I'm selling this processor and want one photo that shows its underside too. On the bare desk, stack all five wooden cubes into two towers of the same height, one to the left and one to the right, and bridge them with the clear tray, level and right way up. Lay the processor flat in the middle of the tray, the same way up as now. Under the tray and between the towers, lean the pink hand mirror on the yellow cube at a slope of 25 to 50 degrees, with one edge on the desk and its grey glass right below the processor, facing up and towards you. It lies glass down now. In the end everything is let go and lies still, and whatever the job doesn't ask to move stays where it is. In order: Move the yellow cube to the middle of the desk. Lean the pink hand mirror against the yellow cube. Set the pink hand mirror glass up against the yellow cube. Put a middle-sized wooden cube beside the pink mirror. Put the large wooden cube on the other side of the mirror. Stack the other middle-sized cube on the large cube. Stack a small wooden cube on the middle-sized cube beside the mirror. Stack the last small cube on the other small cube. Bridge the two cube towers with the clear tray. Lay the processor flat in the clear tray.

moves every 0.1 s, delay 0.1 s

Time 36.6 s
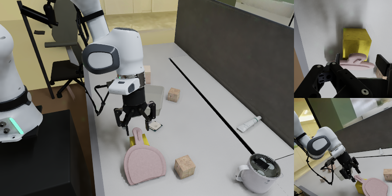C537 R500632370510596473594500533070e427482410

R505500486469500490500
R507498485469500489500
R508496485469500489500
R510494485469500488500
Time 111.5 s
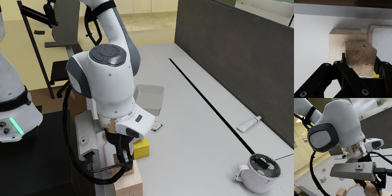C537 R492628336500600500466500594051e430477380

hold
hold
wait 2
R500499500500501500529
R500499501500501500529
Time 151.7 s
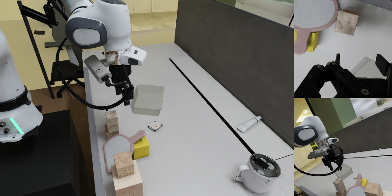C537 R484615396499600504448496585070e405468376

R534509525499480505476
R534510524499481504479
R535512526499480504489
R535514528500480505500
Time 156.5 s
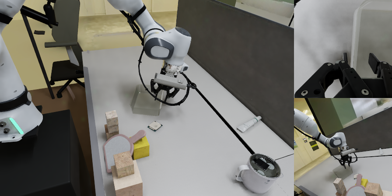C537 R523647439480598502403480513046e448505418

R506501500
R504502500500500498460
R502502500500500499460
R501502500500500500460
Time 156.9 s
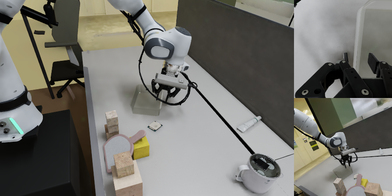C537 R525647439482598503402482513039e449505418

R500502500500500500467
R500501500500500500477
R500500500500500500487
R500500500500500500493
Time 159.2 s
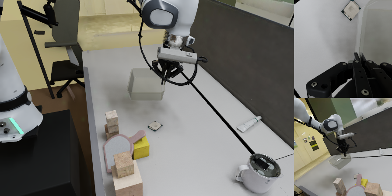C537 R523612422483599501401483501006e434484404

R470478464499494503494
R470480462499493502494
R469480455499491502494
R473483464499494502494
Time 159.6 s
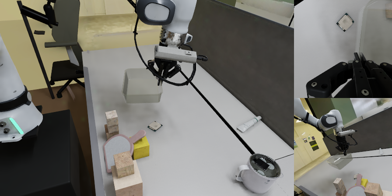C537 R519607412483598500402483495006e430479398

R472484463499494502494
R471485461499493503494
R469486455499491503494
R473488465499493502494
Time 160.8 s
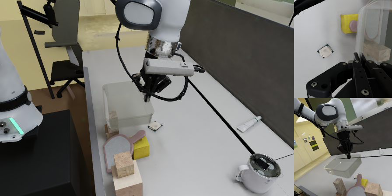C537 R507604380480598496405480475006e421472385

R480504471500494500494
R482506476500495500494
R482508477500495500494
R483508479499495500494
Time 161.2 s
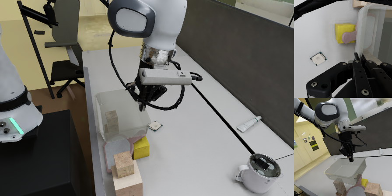C537 R503606371480598495407479470006e420472383

R486506483499496500494
R489507489
R491508493
R492509495
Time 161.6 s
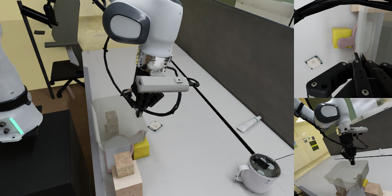C537 R501608367480598495408480468006e420472382

R493510495
R494511496
R494511496
R494509497
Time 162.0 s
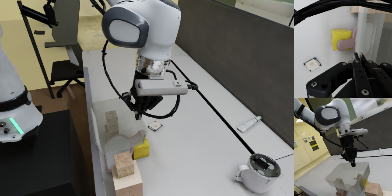C537 R501611366481598494408480467006e421472383

R495506499
R495504499
R495502500
R495501500
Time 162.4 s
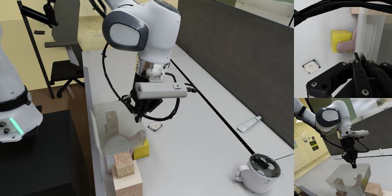C537 R501613366480598493408479467006e423473384

R495501500
R496500500
R496500500
R498499500
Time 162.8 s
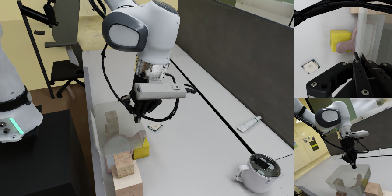C537 R500613366480598493408479467006e423473384

R498498500
R499498500
R499498500
R499498501
R499498501
R500498501
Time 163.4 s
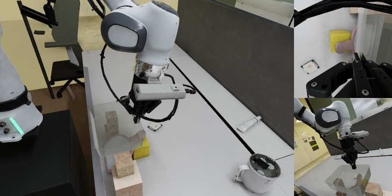C537 R500613366480598493408479467006e422473384

hold
hold
hold
hold
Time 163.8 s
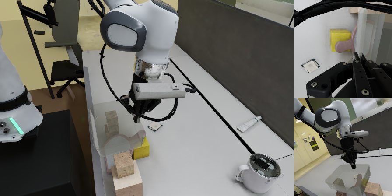C537 R500613366480598494408479467006e422473383

hold
R500505500
R500509500
R500508500
R501508500
R502506500
R503506499
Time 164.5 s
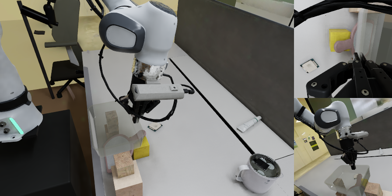C537 R499613366480598494408479467006e422473383

R503505499499500500533
R503505499499500500534
R503505500499500500533
R503504500499500500523
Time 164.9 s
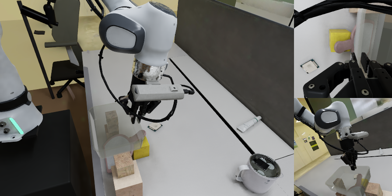C537 R499614366481598494408480467022e422473383

R502503500500500500513
R502501500
R502500500
R502499500
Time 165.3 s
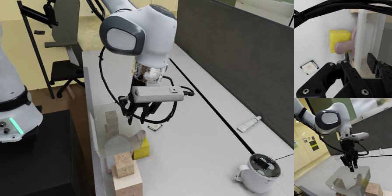C537 R499615366480598494408480467040e423473384

R502499500
hold
hold
hold
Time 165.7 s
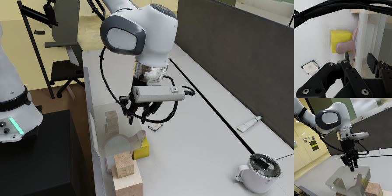C537 R500615366481598494408480467040e423473384

hold
R499486500
R499472500
R501452504500498500500
R501434508500496499500
R505440520501492497540
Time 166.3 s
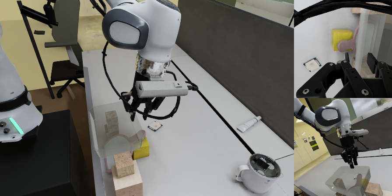C537 R502609367481598494409480465040e421472383

R508452531502489496540
R506469533502488496540
R507490535502486497532
R509504534501484496522
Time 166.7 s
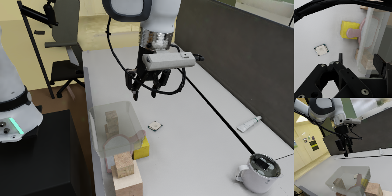C537 R506596376487599496412486455066e413469380

R511510531502484496513
R513521531502485495500
R513529529502486496500
R513535528502487496500
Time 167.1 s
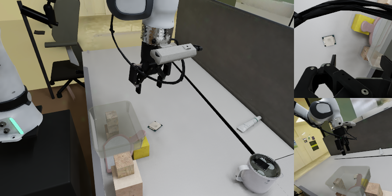C537 R510598386492600497420491441084e415470383

R512541525502489496500
R511544522502490496500
R509545519501490496500
R507547516501492497500
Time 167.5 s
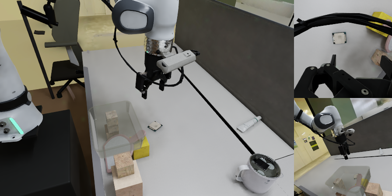C537 R514610395496600499427496432084e422473389

R506548513501493498500
R506548510501494498500
R506548506500495498500
R507548504500497498500
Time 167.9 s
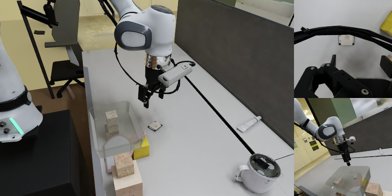C537 R514624400498600500432499426084e431479396

R507547504500497498500
R507533502
R506529501
R506525500
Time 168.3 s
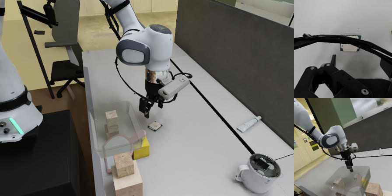C537 R515637401499600500434499425084e439486399

R505523500e518514495
R504520500e516512494
R504517499
R504514499
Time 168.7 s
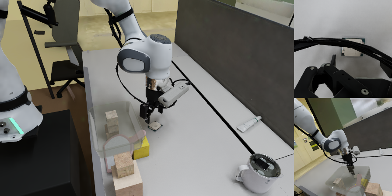C537 R515645401499600501434500425084e444490399

R504511499
R503509500
R503509500
R503508500
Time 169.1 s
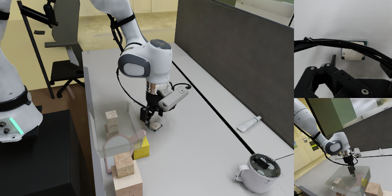C537 R516648401499600501434500425084e447492399

R503508499
R503505499e505503493
R503503499e504502492
R502500499
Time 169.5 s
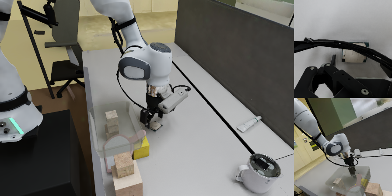C537 R516651402499600501434500425084e449494399

R502498498
R502498499
R502498500
R501498500
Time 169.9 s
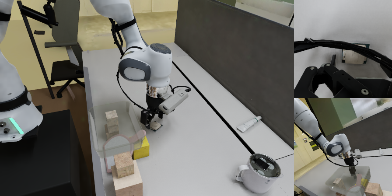C537 R516651401499600501435500424084e449494398

R500498500
hold
R499498499
R499498499
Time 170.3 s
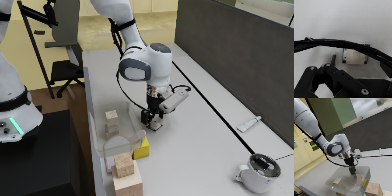C537 R516651401500600500435500424084e449494398

R499498500
R499498500
R499498500
R499498500
R499498500
R499498500
hold
R498499500
R498500500
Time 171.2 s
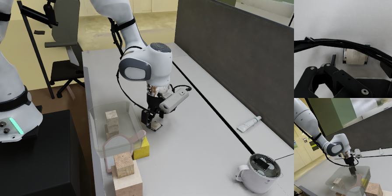C537 R517651401500600500435500424084e449494398

R497500500
R498500500
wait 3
R500504501
R501508501
R501511502
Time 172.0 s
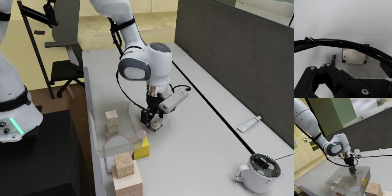C537 R516651401500600501435500424084e449494397

R503515502
R503515501
R505513499
R506511499
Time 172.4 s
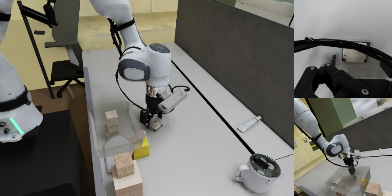C537 R515652402499600501435500424084e449494398

R507509499
R508509500
R508509500
R507508500500501500460
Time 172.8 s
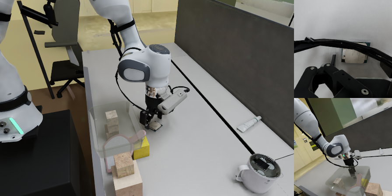C537 R515653402499600500435500424084e450495398

R506507500500501500460
R504504500500501500460
R502502501500501500460
R500499501500500500460
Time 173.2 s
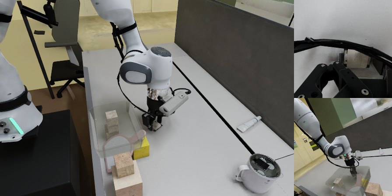C537 R517655402499600500435500424057e452497398

R499498501500500500460
R499498501500500500460
R499498501500500500460
R499498501
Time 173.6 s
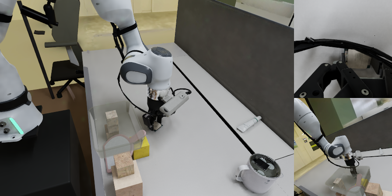C537 R517655402499600500434500424053e452497398

R499498501
R499498501
R499498500
R499482500
R499465499
R497442497
R492424494500501501490
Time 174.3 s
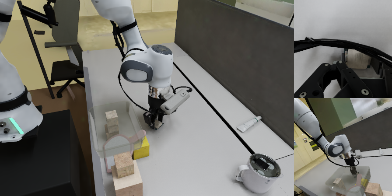C537 R519652402501600500434501424053e449495398

R484413489500503502490e441444478
R477410485500504502490
R476434486500503502490
R471438480499504502490
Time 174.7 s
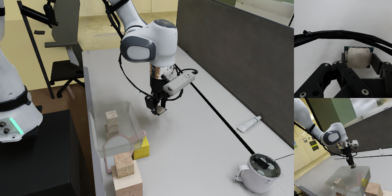C537 R520629401501600501432502426053e437483394

R468439476499506502490
R463436468498509502490
R459431463499511502490
R453433457499513501490
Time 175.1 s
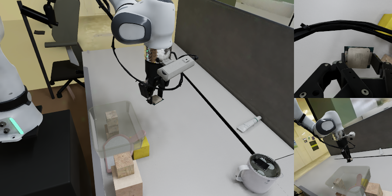C537 R515612395500600501427501431053e423474387

R448437454499515501490
R457457465500511501490
R460468468500510501490
R463477468499510501490
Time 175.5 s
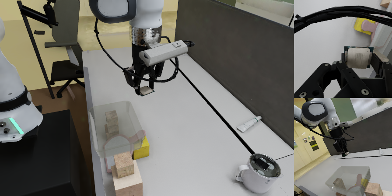C537 R505595384500600502419501442053e405468377

R462480464498511501490
R468484469498509501490
R467486467498510500490
R465489465498511500490
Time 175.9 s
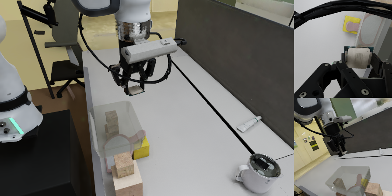C537 R497590375500600502413501451053e394467373

R461491460498513501490
R466493467499510501490
R469504471499509500490
R472515474498508500490
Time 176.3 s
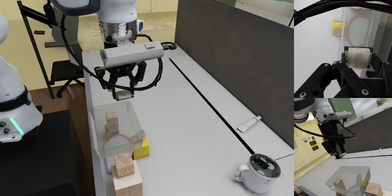C537 R490588366500600502408500461053e385467370

R478526480498506500490
R486532486498503500490
R493536491
R497538492
